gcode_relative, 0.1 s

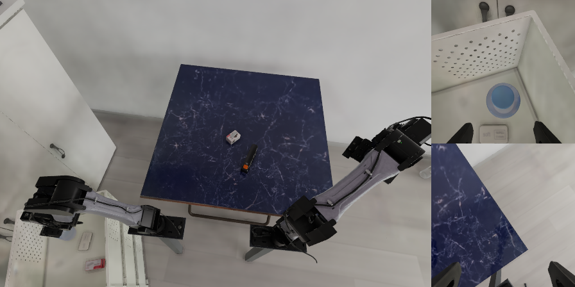R 194 -431 311, 38 -29 -88, -60 -80 1, 92. L -22 687 -73, -3 70 -71, 100 5 0, 63. Camera -174 11 947, 51 3 -86, 9 -100 2

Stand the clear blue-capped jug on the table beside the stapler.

T2 G91 G1 X0.3 Y1.7 Z-1.8 A0.0 B0.0 C0.0 S62.4
